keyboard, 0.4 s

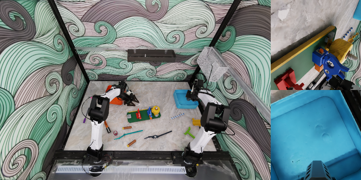R 485 778 578, 18 88 45, 91 2 -41, 29. L 11 789 519, 77 62 -13, 63 -76 17, 49. Camera 887, 0 76 65, 100 -1 0

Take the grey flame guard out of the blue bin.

R> a38 r26 s15 k2 j6 x29 L> d12 r7 w2 i7 e3 l4
